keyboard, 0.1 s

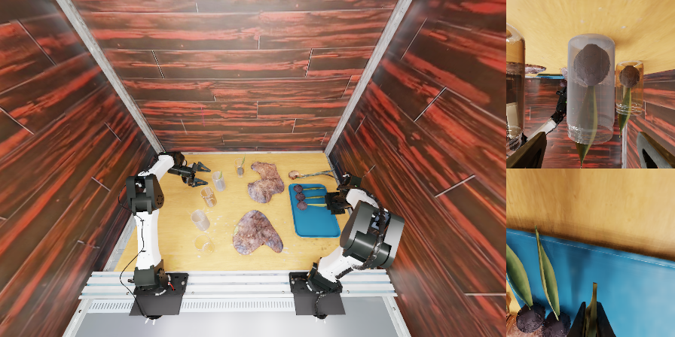R 373 746 366, -9 95 31, 7 32 -95, 9. L -258 689 512, 90 43 1, -1 1 100, 83. Camera 797, -1 77 64, 100 1 0

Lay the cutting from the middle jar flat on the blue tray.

R> r1 x9
